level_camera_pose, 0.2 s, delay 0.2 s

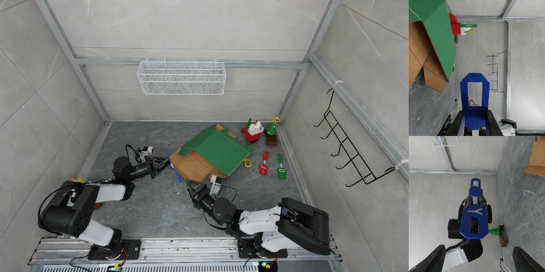R -49 696 320, -73 2 68, 1 100 -1, 74. L -152 691 437, 91 0 42, 0 -100 0, 25. Camera 876, 2 76 65, 100 -2 0
R488674330427502568501600499074 L462673359591500542500400500025

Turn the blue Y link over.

R480673336424501564500600499067 L462672359591499542499400500000
